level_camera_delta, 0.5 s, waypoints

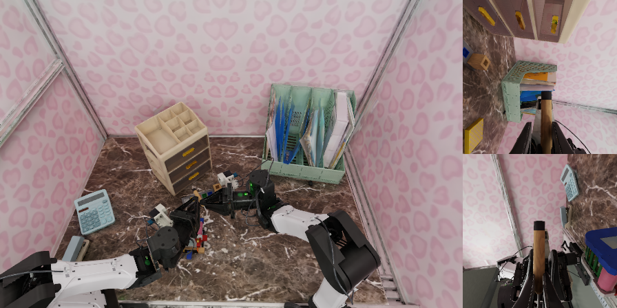R -87 693 375, -100 8 -4, 8 99 -12, 11. L -118 701 381, 30 10 95, -7 -99 13, 23. Camera 912, -1 77 63, 100 1 0

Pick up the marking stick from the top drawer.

R500500500500500500489 L490493476501498499501
